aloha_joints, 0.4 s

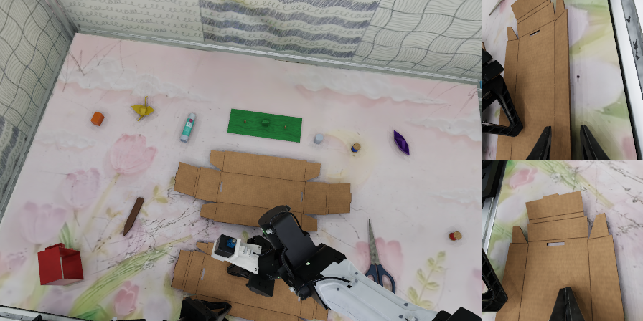R joints 44 105 47 -5 -38 -28, 184 26 21, -19 69 -70, 96 -3 -28, 0. L joints -78 76 13 17 -16 32, 96 33 24, 37 -61 -70, -86 5 -50, 30. Camera 150 12 767, 35 4 -94, 15 -99 1
[-1.370, 1.326, 0.225, 0.291, -0.280, 0.563, 0.35, 0.772, 1.831, 0.819, -0.092, -0.661, -0.496, 0.00]

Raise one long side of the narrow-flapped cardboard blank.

[-1.365, 1.330, 0.213, 0.311, -0.280, 0.559, 0.34, 0.775, 1.869, 0.789, -0.006, -0.626, -0.476, 0.00]
